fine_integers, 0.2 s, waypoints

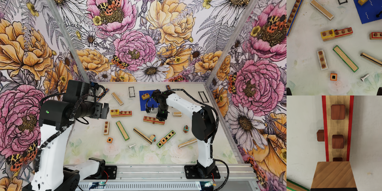R 323 -83 76, -1 1 -100, 98 -20 -1, 31. L 214 263 363, 58 -11 -81, -18 -98 0, 92. Camera -124 54 866, 64 -1 -77, -1 -100 1
32271,-8332,7633,-24217,-19808,84,3098,21350,26344,36331,29180,-2636,9541,9220

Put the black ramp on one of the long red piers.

32841,-8333,7572,-24377,-19969,-242,0,21365,26344,36319,29177,-2624,9556,9220
